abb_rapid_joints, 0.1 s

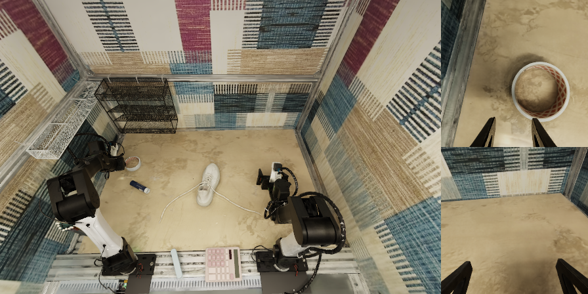R joints 0 88 12 63 1 3, 364 -309 99, 97 -3 -25, -4 -100 -5, 93. L joints 22 110 75 -23 8 11, 444 462 64, 52 6 -85, 15 -99 2, 41. Camera -113 -64 884, 63 -1 -78, -2 -100 -1
T_ROB_R: MoveAbsJ [0.2,87.9,11.8,62.8,1.4,3.4], vmax, fine, tool0;
T_ROB_R: g_MoveTo 93.0;
T_ROB_L: MoveAbsJ [22.4,110.5,74.9,-23.1,8.3,11.5], vmax, fine, tool0;
T_ROB_L: g_MoveTo 40.5;

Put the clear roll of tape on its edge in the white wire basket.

T_ROB_L: MoveAbsJ [21.6,115.7,76.7,-17.8,7.8,10.9], vmax, fine, tool0;
T_ROB_L: g_MoveTo 40.1;
